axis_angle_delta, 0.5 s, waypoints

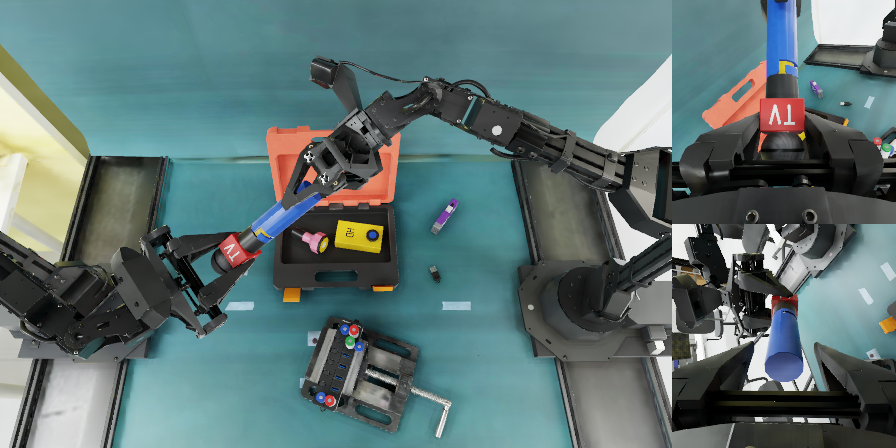R 63 48 384, -36 76 -54, 50 -33 -80, 59. L 17 140 321, 62 -75 -23, -78 -57 -26, 40. Camera -202 -7 873, 42 1 -91, 0 -100 -2

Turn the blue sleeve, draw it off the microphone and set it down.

right position: 0.0 0.1 -0.1; rotation: -0.03 -1.00 -0.04 0.1; gripper: 0.0
left position: 0.0 0.0 0.0; rotation: -0.48 0.85 -0.24 0.1; gripper: 0.0
